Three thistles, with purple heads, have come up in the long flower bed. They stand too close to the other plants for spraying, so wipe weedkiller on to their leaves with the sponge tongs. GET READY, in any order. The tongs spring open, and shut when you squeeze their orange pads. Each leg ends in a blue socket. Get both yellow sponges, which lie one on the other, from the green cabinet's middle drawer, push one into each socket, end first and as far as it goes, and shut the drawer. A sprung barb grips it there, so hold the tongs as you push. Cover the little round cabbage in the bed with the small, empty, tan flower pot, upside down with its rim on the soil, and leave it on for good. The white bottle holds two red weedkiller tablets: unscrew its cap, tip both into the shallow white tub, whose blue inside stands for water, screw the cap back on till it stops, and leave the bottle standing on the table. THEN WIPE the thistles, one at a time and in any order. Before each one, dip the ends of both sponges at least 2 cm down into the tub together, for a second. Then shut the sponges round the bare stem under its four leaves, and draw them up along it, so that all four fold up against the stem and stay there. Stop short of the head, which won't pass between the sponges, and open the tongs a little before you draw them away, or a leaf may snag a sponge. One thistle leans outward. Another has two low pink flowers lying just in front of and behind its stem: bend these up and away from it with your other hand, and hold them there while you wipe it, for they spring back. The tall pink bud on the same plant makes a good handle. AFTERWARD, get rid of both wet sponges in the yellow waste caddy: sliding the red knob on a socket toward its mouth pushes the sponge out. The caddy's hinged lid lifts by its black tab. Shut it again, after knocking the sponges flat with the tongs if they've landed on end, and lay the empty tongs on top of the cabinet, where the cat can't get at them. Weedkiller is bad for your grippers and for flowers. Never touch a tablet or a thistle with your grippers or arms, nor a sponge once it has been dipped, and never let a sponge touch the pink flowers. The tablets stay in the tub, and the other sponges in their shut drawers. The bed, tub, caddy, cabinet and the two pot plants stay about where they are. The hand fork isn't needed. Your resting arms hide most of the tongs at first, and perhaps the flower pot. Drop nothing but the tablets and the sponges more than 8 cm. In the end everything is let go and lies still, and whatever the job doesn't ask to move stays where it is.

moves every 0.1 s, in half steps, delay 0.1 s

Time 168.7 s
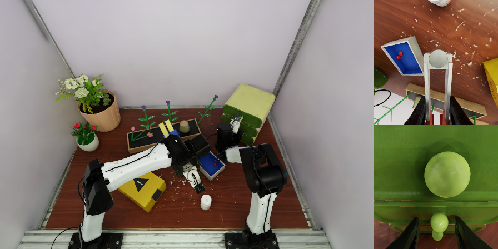C550 R560688405553531579583499445048 L496682342509596525410519459029

R504496499 L467556460477520528490
R504496499 L466552461480516528490
R501498499 L463552461480514528490
L464548462480512528490
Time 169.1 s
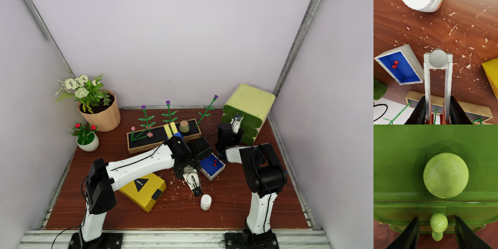C550 R560688405553531579583499444048 L496685341506597522407514465029

L464546462480512525490
L464548462480510525490
L464546462480510525490
L464546465481510526490
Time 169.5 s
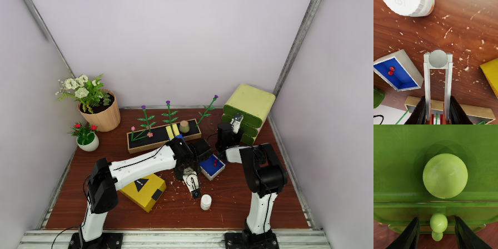C550 R560688405553531579583499444048 L495688340504598519406510469029

L465542467481510526490
L465536467483508522490
L467528468484506521490
L467522468485504519490
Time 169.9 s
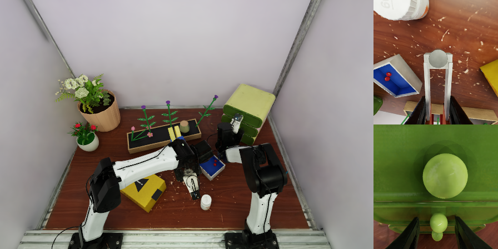C550 R560688405553531579583499444048 L495691340502598517405507471029

L467522471485502519490
L467522471485502519490
L468520472487502518490
L472516477488502517490
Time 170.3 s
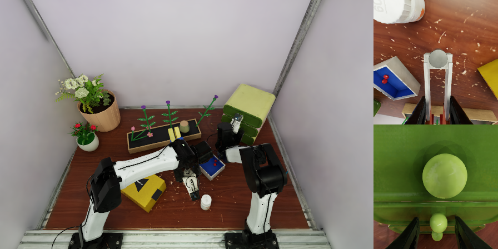C550 R560688405553531579583499444048 L494692339500599515404505471029

L479510481493502513490
L486504488496502507490
L493500493
L496498498
